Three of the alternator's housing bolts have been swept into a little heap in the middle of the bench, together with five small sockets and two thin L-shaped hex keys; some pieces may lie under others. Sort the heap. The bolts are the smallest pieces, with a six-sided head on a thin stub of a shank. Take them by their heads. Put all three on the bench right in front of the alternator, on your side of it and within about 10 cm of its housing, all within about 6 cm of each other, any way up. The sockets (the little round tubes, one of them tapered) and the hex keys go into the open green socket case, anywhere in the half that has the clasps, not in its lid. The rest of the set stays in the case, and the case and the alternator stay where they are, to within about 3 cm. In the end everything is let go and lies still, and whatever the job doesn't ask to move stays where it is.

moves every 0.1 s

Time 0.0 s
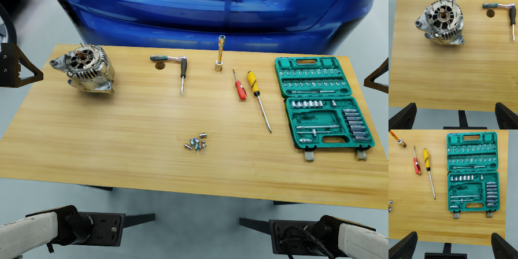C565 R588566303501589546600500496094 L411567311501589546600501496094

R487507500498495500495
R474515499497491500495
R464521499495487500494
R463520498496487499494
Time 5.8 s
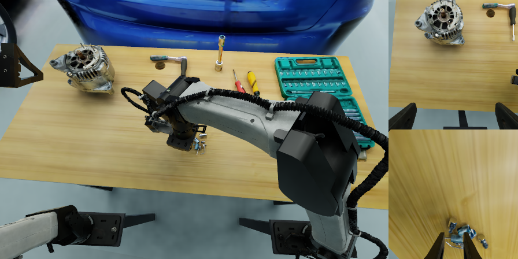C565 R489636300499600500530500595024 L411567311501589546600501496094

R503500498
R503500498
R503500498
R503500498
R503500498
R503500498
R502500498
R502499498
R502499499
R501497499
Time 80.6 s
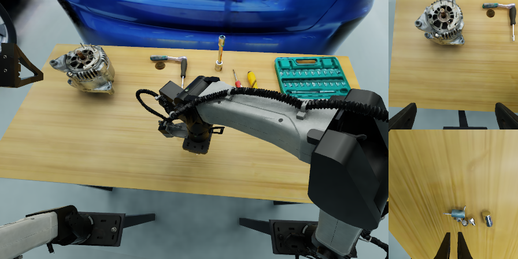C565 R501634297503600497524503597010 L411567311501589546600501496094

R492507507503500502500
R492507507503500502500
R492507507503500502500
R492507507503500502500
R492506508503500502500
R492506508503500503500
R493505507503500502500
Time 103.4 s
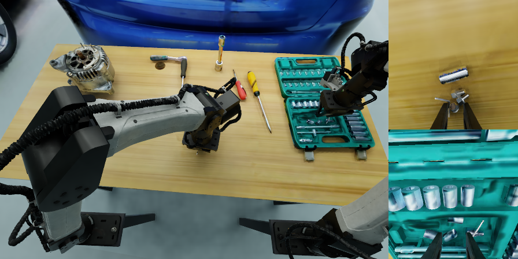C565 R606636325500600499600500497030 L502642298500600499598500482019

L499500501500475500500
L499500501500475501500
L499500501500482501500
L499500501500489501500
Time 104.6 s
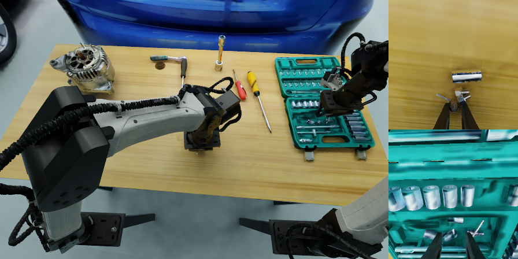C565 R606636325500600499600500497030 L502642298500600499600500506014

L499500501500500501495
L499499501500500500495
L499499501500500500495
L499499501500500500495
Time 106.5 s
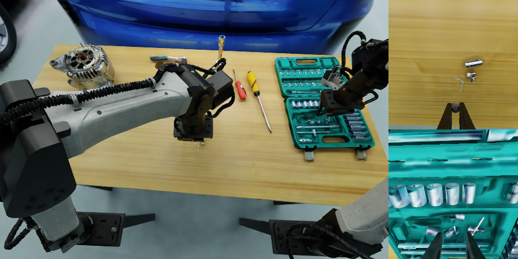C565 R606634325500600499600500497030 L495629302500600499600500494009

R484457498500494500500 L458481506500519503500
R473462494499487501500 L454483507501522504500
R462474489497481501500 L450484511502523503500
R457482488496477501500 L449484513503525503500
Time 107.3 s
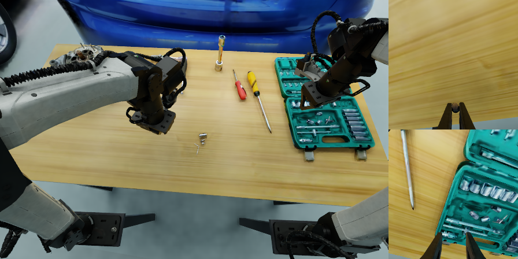C565 R582621324500600503594499534030 L467628307494600497591504458009

R458502485495475500500 L456488519506527501500
R458502485496475500500 L457488520507527500500
R459502486496475500500 L457489520507527500500
R460501487497475500500 L457489520508527500500
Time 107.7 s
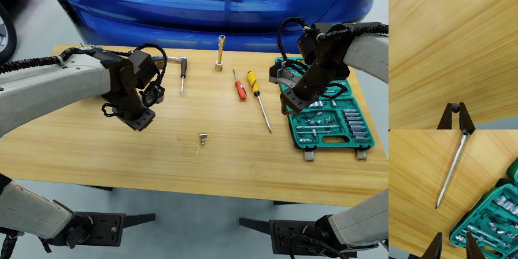C565 R567621321500600501582499557030 L453628311494600498580504440009

R460501489498475500500 L457489521508528501500
R460502488498475500500 L457489521508528501500
R460502490498475500500 L457489522508527501500
R460502491498475500500 L457490521508527501500
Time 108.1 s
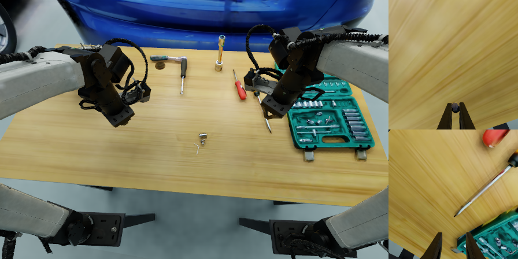C565 R553622318500600501565499576030 L439628316494600502565505424009

R460502492498476500500 L457490521508527501500
R460503493498476500500 L457490520508527501500
R459503495498476500500 L457489521508527501500
R458504498498476500500 L457489521508527502500
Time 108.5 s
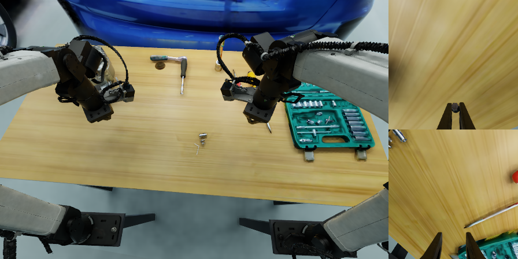C565 R539621315499600502544499590030 L424629321494600506548508413009

R457506499498476499500 L458490521507527501500
R458510497496476498500 L459490521507527501500
R459512495496477498500 L460492523507526500500
R459512494496477498500 L461494527507526500500
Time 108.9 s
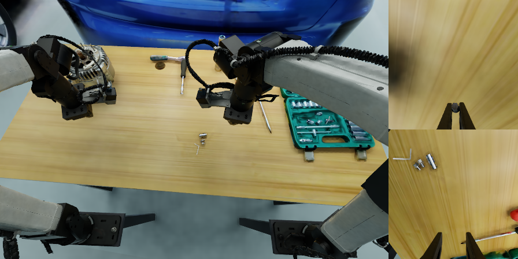C565 R524621314498600504521497598030 L409628323495600508530510405009

R461514493495476497500 L462499528507527499500
R460516494495476497500 L462503527507527499500
R475515495495483496500 L475500522506521499500
R481520495495484496500 L481505520506519499500
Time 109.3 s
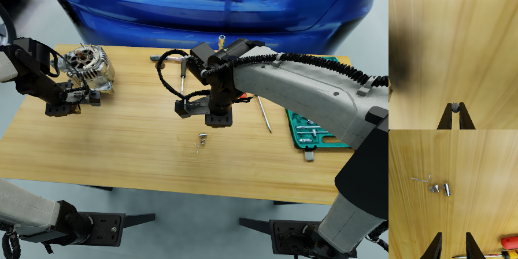C565 R512623312497600504500496600030 L398631327497599511511511401009

R485522495495485496500 L486508519507518499500
R483524497496485496500 L486511518507517499500
R486521498496488497500 L488507515506512500500
R491521500497493498500 L496507513505508500500
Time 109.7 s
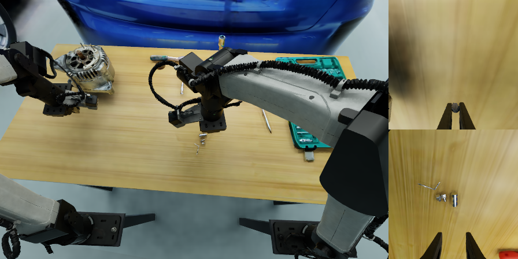C565 R508627310500600501488499599030 L394635330499599514499514401009

R494521504498496499500 L503508511504505499500
R495523505 L505511508503503499500
R496526503498498498500 L506512505
R498528500497499498500 L506512504
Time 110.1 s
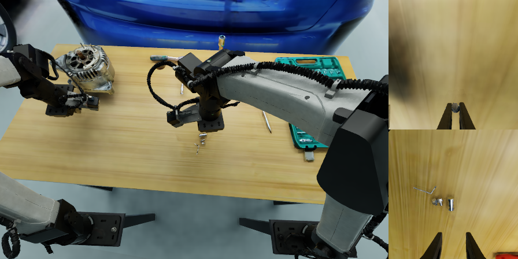C565 R506628311498600503487497599030 L394637331499599515497515401009

R499529498496499497500 L507510505
R500529497496499497500 L507510505502500499500
R499529498496499497500 L507510505
R500526497496499497500 L505508504
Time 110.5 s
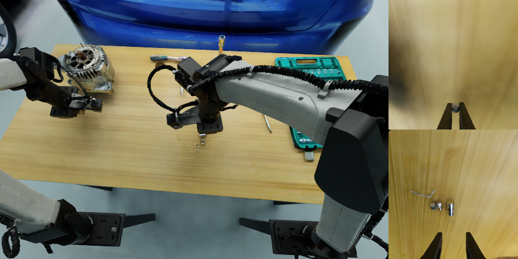C565 R506631311498600503487497599030 L395640332499599516496516401009

R500523498496499497500 L504505504
R501521498496499497500 L503503503
R502521497496500497500 L503502503
R502521497496500496500 L503502502
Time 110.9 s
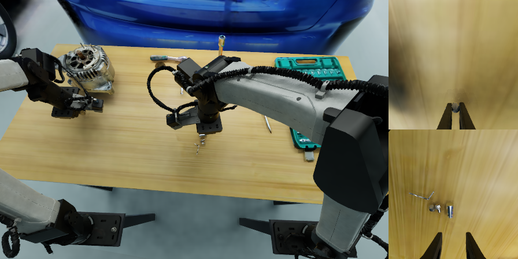C565 R506632311497600503487496599030 L395641332499599516496516401009

R502520497495500496500 L503502502
R502520497495500496500 L503502502
R502519497495500497500 L503502502
R502518498496500497500 L503502502
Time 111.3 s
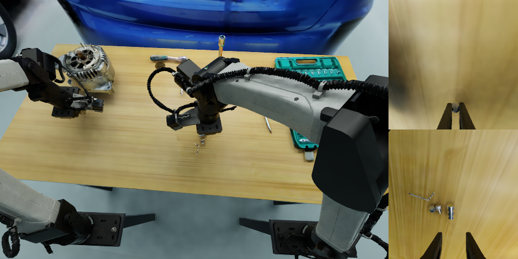C565 R506632311498600503487497599030 L396641332499599517497517401009

R502517498496500497500 L502502501
R502517498496500497500
R502517498496500497500
R502517498496500497500
R502517498496500497500
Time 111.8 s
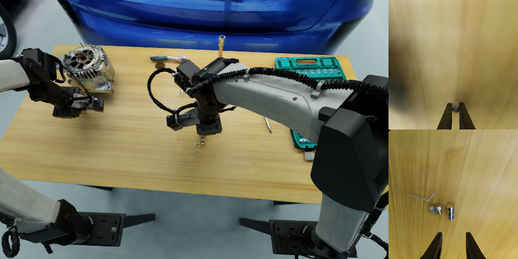C565 R506633311499600502487498599030 L396641332499599517497517401009

R502515498497500497500
R501509499
R500502500
hold
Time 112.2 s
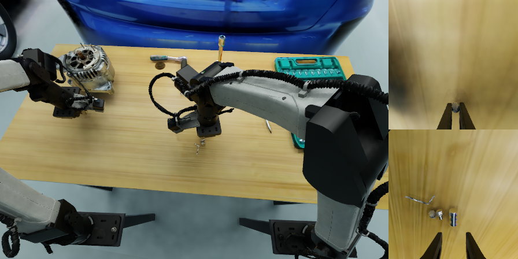C565 R506637310501600500487500599030 L396641332500599517497517401009

hold
R500502500500496500495 L500500500500500500514
R499505500500492500495 L500500500500500500513
R500507500500488500500 L500500500500500500508
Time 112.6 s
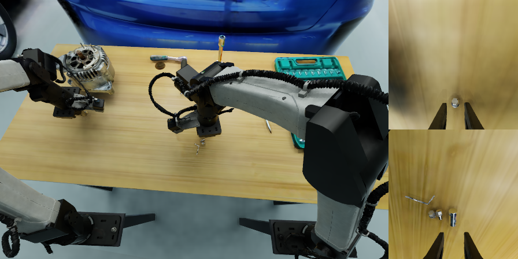C565 R506637310500600500484500599026 L396641332500599517497517401021

R500509499499485500500
R501511498499486499500
R502513497499488499500
R502513497499492499500
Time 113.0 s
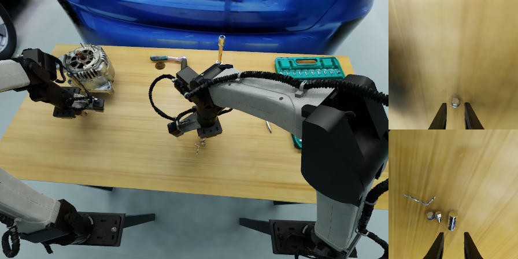C565 R506638310500600500474500597026 L396641332500599517497517401021

R502513497499494499500
R501512498499496500500
R501512498499497500500
R501510498
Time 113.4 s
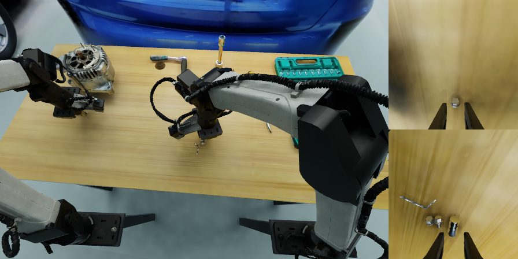C565 R506641310500600500472500596026 L396641332500599517497517401021

R501507498
R501506497
R502505497
R502505497
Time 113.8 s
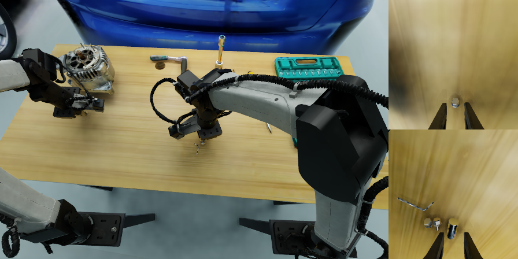C565 R506641311500600501471499596026 L396641332500599517497517401021

R502505497
R502504497
R502504497
R502504497
R502504497
R502504497
R502504497
R501503498
R500502499
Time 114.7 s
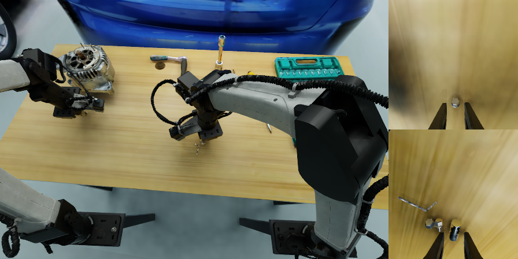C565 R506642310501600500470500595026 L396641332500599517497517401021

hold
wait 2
R500501499500500500495
R500501499500500500495
R500500499500500500494
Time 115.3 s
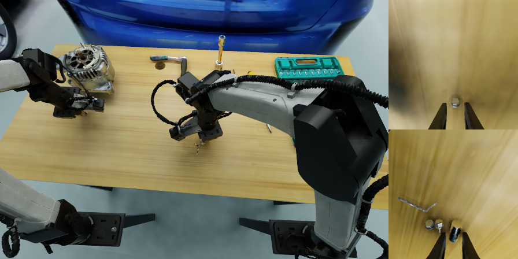C565 R506642310501600500470500595020 L396641332500599517497517401021

R500500499500500500494
R500500499500500500494
R499500500500500500494
R500500499500500500495
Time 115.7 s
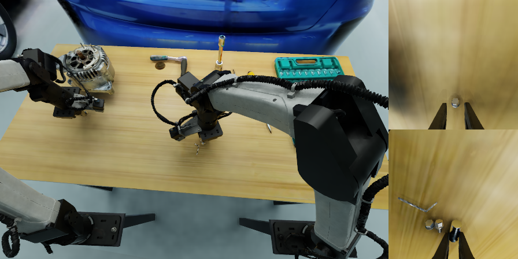C565 R506642310501600500470500595012 L396641332500599517497517401021

R499500499500500500495
R499500499500500500495
R500500500500500500495
R500480499500500500507 L501478498
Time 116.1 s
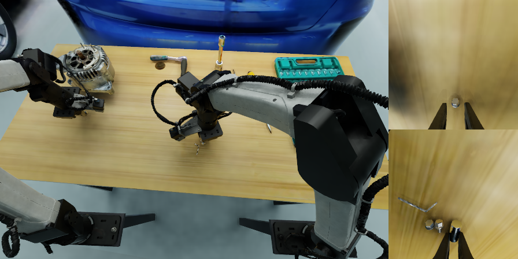C565 R506642310501600500470500595011 L396641332500599517497517401021

R500461500 L502456497
R508451501500503500500 L511447495500494500500
R516444502500506501500 L521440495501488500500
R529449501500510501500 L533449490500483501500
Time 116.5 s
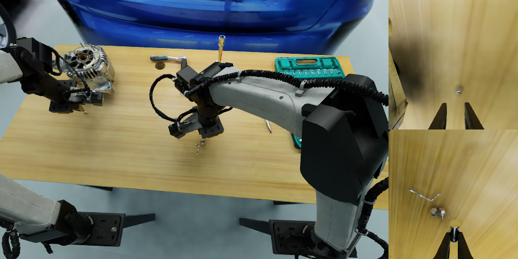C565 R508636310502600498471502596010 L401632333500599517502517401021

R537451502501513501500 L538461485498479501500
R541457503502515502500 L538473482497476501500
R544467499501515501500 L536477481497474502500
R546475497499515500500 L535481480497473502500
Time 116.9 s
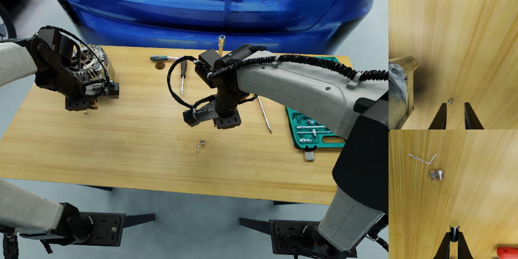C565 R520628313501600500483501599010 L416626330499599515519515403021

R545479498499515500500 L536485479497472502500
R544479499500515500500 L535487478497472502500
R543479498501515501500 L534488479497472502500
R542479498502515501500 L534487480498472502500
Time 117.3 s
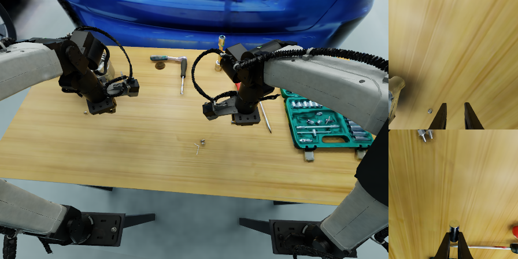C565 R534627314502600497497503600010 L431626326497599510540510409021

R542480499502515501500 L533487481499472502500
R541481501502515501500 L534487482499472502500
R540481502503515501500 L534487484499472502500
R540481502503514501500 L534486486499472502500
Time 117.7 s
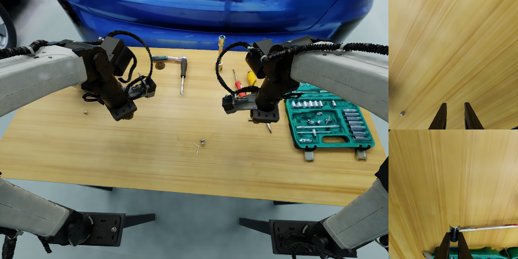C565 R547627315502600496512503599010 L445626320497600507560507420021

R540481502503514501500 L535487490500472502500
R540481502503514501500 L535490490499472502500
R541482501503514501500 L535493489498473502500
R540483500503513501500 L535493489498473502500
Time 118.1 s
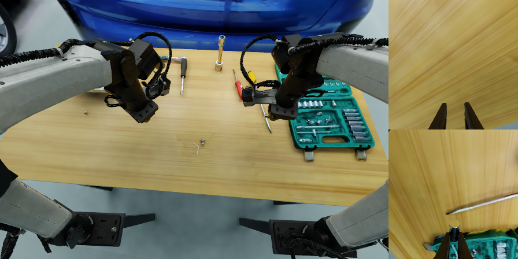C565 R560626317501600497527503596010 L459625317497600505576505435021

R540482500503513501500 L536492489499472502500
R539482501503513501500 L536492489499472501500
R539482501503513500500 L537492488499472501500
R538482501503513500500 L537492488498472501500
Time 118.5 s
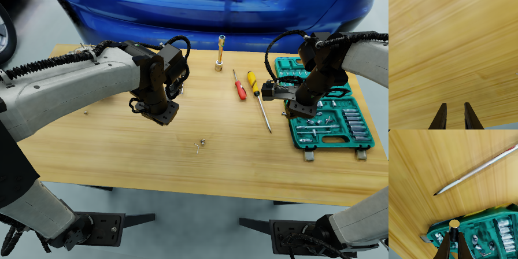C565 R573626319501600496541503591010 L473625314497600503589504455021

R538482502503513500500 L538492488498472500500
R539483504503513500500 L538493487498472500500
R539484506503513500500 L538495486498472500500
R539489507503513500500 L538497487498473500500
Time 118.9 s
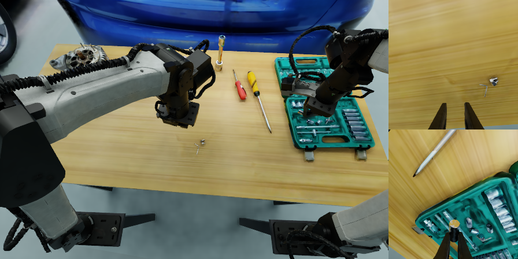C565 R586624320500600499554501584010 L488625310499600501597502477021

R538496506501513500500 L537500487499473500500
R525498504500508500500 L523498491499479501500
R518504505501508500500 L518502492499481501500
R513505506502508500500 L516505495499482501500
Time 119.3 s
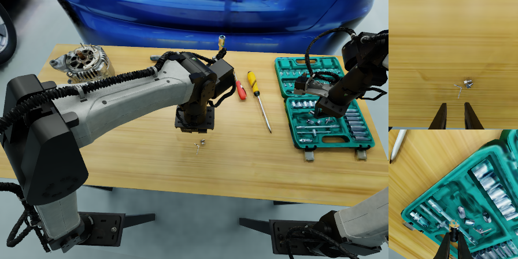C565 R594627320500600497562503578010 L498628307500600500600500496021

R513508508503509500500 L517507496500483501500
R511507507503508500500 L512504499501487501500
R505507505502508500500 L509504499502490500500
R499507504502507500500 L507503503502492499500
